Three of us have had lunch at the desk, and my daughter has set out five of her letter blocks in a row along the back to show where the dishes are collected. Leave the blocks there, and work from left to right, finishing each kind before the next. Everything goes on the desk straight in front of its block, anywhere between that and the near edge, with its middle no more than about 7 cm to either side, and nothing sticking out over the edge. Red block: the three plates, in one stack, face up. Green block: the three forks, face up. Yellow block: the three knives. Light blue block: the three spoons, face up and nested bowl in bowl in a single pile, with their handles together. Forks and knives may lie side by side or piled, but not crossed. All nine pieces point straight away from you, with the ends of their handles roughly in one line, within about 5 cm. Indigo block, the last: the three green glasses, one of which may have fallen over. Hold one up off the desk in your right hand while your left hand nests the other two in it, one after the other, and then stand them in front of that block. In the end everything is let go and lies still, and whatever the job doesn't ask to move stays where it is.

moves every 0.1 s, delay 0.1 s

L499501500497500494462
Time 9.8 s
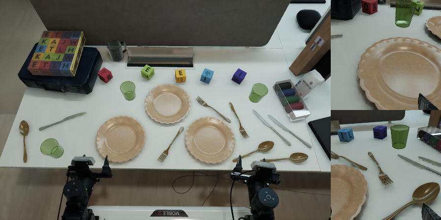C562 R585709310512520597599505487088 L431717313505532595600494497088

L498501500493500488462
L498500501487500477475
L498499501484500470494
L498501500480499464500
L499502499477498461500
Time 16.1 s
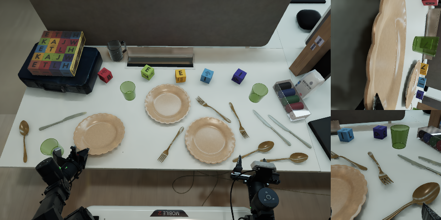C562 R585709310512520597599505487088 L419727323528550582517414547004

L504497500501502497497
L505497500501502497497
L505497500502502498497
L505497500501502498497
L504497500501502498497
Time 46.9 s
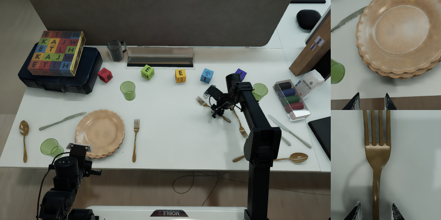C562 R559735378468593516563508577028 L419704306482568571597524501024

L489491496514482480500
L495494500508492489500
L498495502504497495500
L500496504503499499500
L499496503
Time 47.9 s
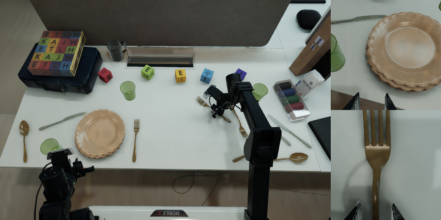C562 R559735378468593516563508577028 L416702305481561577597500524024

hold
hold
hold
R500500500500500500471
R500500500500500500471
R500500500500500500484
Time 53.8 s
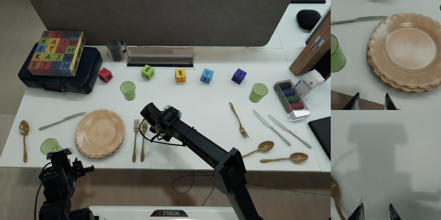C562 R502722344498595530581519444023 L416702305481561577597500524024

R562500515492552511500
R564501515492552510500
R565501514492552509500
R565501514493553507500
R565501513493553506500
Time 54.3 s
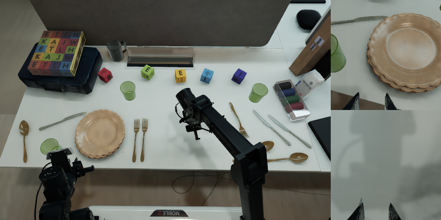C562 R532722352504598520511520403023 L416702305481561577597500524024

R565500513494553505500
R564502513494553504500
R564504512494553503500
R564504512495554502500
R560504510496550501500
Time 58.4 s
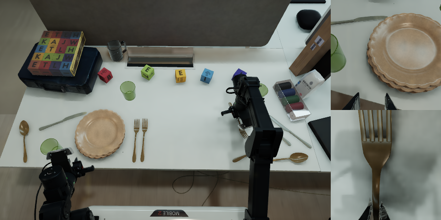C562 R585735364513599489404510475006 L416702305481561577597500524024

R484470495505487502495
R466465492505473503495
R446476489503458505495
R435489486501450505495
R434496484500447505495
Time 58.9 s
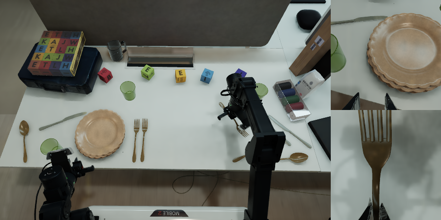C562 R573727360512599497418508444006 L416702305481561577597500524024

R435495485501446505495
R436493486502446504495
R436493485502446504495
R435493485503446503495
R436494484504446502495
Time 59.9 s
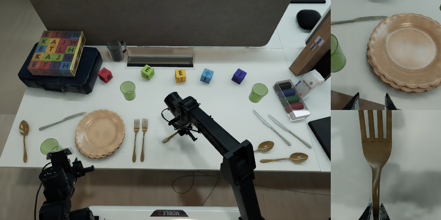C562 R515726345499599511565509425006 L416702305481561577597500524024

R436496483507446498495
R442501484507450497495
R447507485507454497495
R469515492505472498495
R487519498503487499495
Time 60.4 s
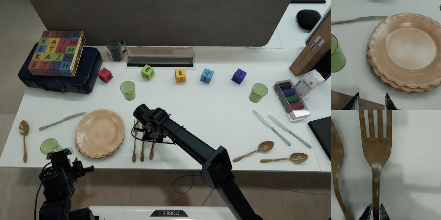C562 R488729338492599515599510491006 L416702305481561577597500524024

R497513504502497501495
R498509505
R496502503
R495498501
R495498501
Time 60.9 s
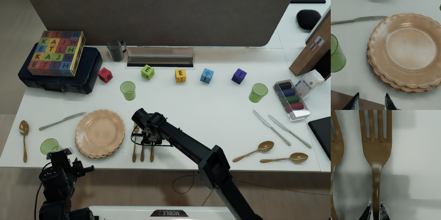C562 R488735338492599515600509498006 L416702305481561577597500524024

R495498501
R496499501
R496499501
R496499501
R497499500
hold
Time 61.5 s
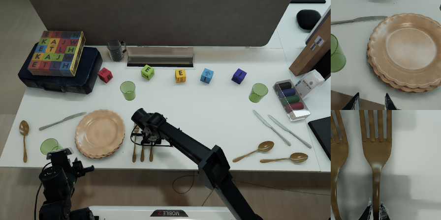C562 R487735338491598516599510498006 L416702305481561577597500524024

hold
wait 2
R500499500500500500519 L494503507495504503505
R500499500500500500519 L489506515491507507505
R500489499500500500514 L480509530485515513500
R501480499 L473510541482522517500
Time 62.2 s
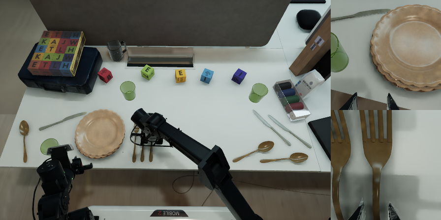C562 R486735338490598516599510498022 L412704308481568571598507520028

R511468499500499499500 L465514550478529520500
R521461499499498498500 L463515554476534521500
R545471503499495498500 L462517556475537519500
R563485507499492497500 L462518554474538517500
R572497511499490497500 L462520550473539513500
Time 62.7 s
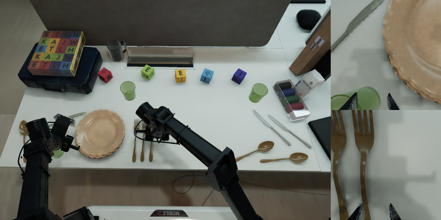C562 R496723338492599514600507502023 L395712334488587548590531468028

R569499511499489498500 L462521547472540511500
R566498510499488499500 L466519540474538507500
R566498509499487498500 L471517534476536504500
R567498509499487498500 L480512521481528501500
R568498508498487498500 L488509511485520499500
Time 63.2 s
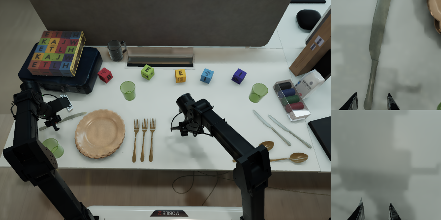C562 R531723343496599510599503516023 L377720359493598518552519417028

R568498508498487498500 L497503500491511498500
R569499507498487498500 L501500495495505498500
R569499505497487498500 L502498494497501499500
R568499505497487498500 L502498496
R568499504497487498500 L502499495
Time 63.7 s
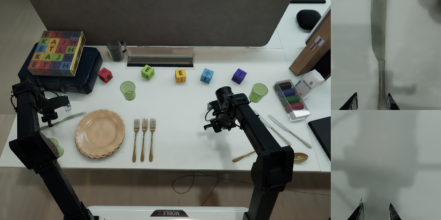C562 R564723347499600506595500532023 L374722362495599510540511409028

R568499506497487498500 L502499496
R568500506496487498500 L502499497
R568501505496487498500 L501498498
R569500504496487498500
R569500504495488498500
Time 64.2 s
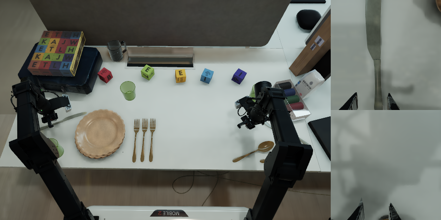C562 R597722351501600502588498547023 L375722361496600508540509409028

R563500503495488499500
R556501502495489499500
R539500500496491500500
R527500498497493500500
R512500497498496501500
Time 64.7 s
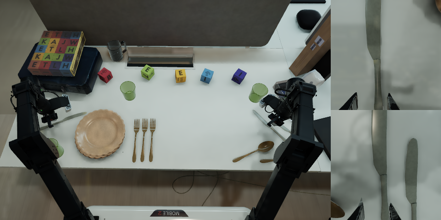C562 R624723354504600498581498558023 L375722361496600508540509409028

R503500497
R499500498
R499500498
R499500498
R499501498
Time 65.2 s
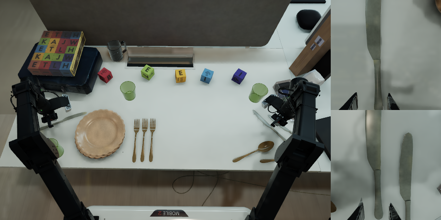C562 R626722354504600497579498561023 L375722361496600508540509409028

R499501498
hold
hold
hold
R500507499500500500505
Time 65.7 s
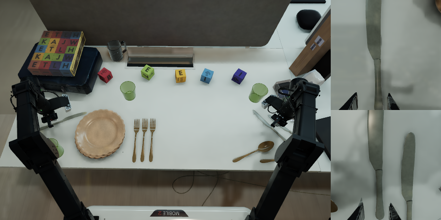C562 R625723354504600496579499561023 L375722361496600508540509409028

R501515499500500500505
R502524500
R503527501
R503523503
R503516505
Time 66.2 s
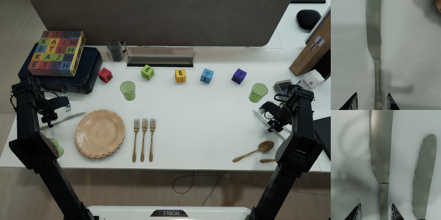C562 R625733351502600494579502561027 L375722361496600508540509409028

R503511505
R502511503
R501507502
R501504502
R500503501
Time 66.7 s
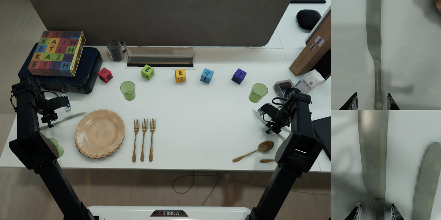C562 R626738352503600496579500561027 L375722361496600508540509409028

R500503501
R501503502
R501503502
R501503501
R501502501
R500502502
R500502501
R501502501
R501502501
R500502501
R500501501500500500472
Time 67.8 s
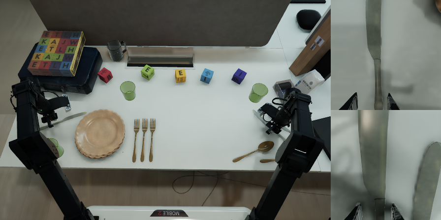C562 R626738352503600496579500561027 L375722361496600508540509409028

R500500502500500500472
R502500502500500499484
R502501502500500498491
R502491502500500498491
R502482502500500498491
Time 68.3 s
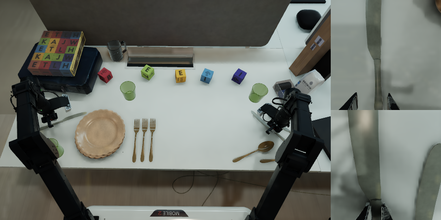C562 R625738352503600496579501561010 L375722361496600508540509409028

R488468498500503499491
R473457493500505500491
R449464489500510500491
R433477488500514500491
R426490487500516501491
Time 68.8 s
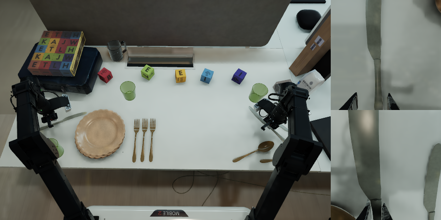C562 R614727350503600496583500555010 L375722361496600508540509409028

R428493488501517501491
R430492490502518500491
R430493490502518500491
R429494489501518500491
R428494488501518500491
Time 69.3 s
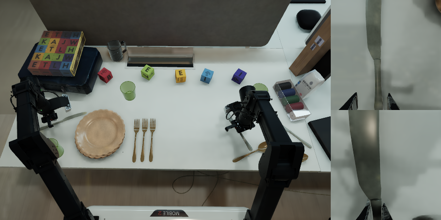C562 R579726345501600495593501536009 L375722361496600508540509409028

R429495488501519500491
R430496488501519500491
R430499488501519501491
R430502489500518501491
R440509491500516500491
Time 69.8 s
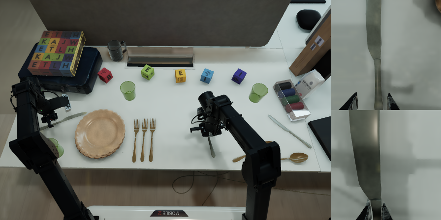C562 R545727340500600495599501513009 L375722361496600508540509409028

R450514493500514500491
R473518496500510500491
R491518501501506500491
R501512502
R501508502
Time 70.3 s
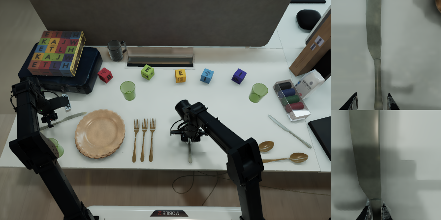C562 R528736337499600495600501499009 L375722361496600508540509409028

R501502502
hold
R501498501
R501498501
R501498501
hold
R501498501
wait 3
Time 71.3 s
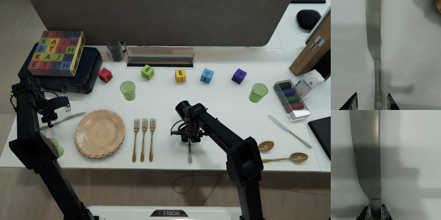C562 R529737337499600495600501498009 L375722361496600508540509409028

hold
hold
hold
hold
hold
R499500499500500501515 L500508502
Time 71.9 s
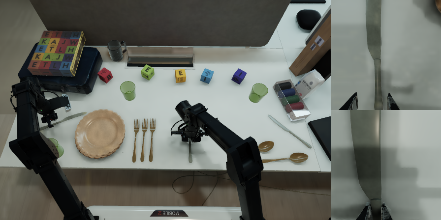C562 R529737337500600496600500498009 L375722361496600508540509409028

R499500499499500500515 L499515503
R500490499499500500512 L498526505
R500480499 L497533507501499500500
R511469499500498500500 L498532506
R521461501500496500500 L499525505
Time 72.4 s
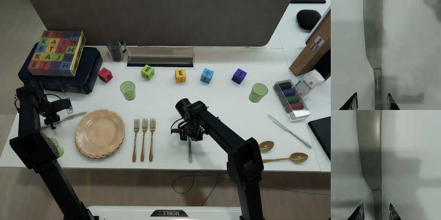C562 R529732338500600495600500498023 L374730362496600508541509409028

R545473504500491500500 L499519504
R564491505500487499500 L500518502
R574501505500484498500 L501513501
R573502508501483498500 L501508501
R572500509502482499500 L500506501
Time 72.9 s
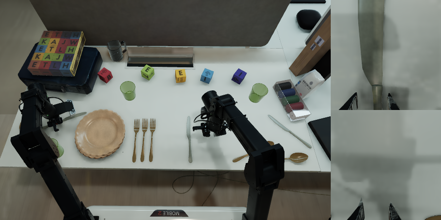C562 R554724339500600495599500511023 L374736363495599509541510409028

R571501508501482499500 L501506501
R572501508501482498500 L501506501
R572501508501482498500 L500504500
R572500508501482498500
R572501508500482499500
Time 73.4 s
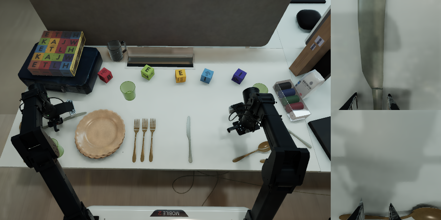C562 R588723343503600498594498534023 L374737363496599509541510409028

R571502507499482499500
R571502506499482499500
R571502505499482498500
R571502505499482498500
R564503504498483499500
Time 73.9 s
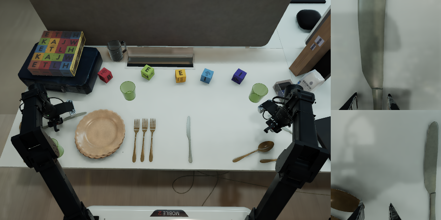C562 R622722347505600500584496554023 L374737363496599509541510409028

R558502504498485500500
R542503502498488500500
R528503500498491500500
R512503499498494501500
R503504499498497501500
